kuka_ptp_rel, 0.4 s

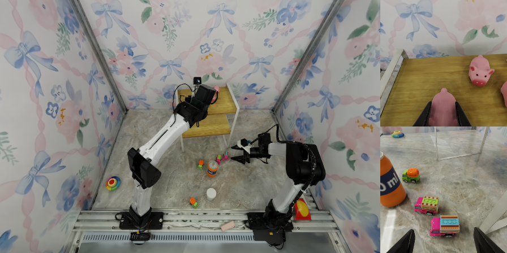R joints -4 106 51 -18 -68 -72, 334 -176 64, 18 91 -37, 98 -20 -1, 69. L joints -41 113 125 -44 -42 -19, 468 56 364, 91 10 -40, 9 -100 -5, 25. Camera -126 75 878, 63 0 -78, 0 -100 0

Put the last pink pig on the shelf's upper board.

R: PTP_REL {A1 0.10, A2 -0.27, A3 -0.32, A4 0.37, A5 0.35, A6 0.69}
R: GRIP(70.4)
L: PTP_REL {A1 1.97, A2 0.40, A3 -3.32, A4 4.46, A5 1.13, A6 1.00}
L: GRIP(0.0)
